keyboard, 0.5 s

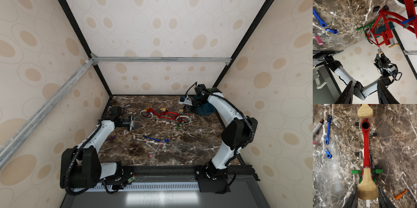R 221 589 435, -54 83 9, 18 1 98, 31. L -97 601 328, 89 41 20, 1 -45 89, 36. Camera 793, 1 76 65, 100 -1 0

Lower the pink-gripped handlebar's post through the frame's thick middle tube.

R> l1 z23
